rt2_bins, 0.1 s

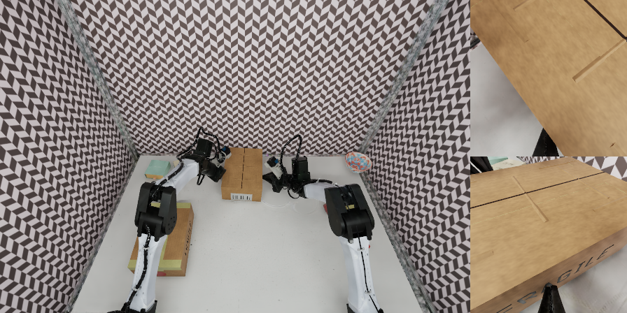R 559 -79 52, 48 77 -43, 85 -53 -1, 0. L 568 116 68, 45 -40 -80, -67 -74 0, 0. Camera -91 28 856, 70 3 -72, 2 -100 -1

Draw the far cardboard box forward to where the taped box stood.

0 128 132 128 128 128 128 255 128 123 129 129 129 131 253
